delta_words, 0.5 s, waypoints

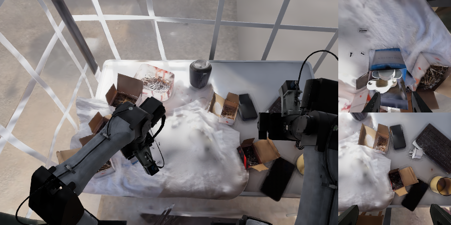R 288 600 272, 3 89 45, 100 -1 -4, 92. L -130 757 260, -18 98 3, -80 -13 -59, 41. Camera 903, -2 88 47, 100 2 0

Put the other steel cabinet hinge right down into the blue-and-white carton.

R right 0 tipaway 0 L left 27 up 48 away 4 tipaway 2 cw 5 tipright 2 close 1
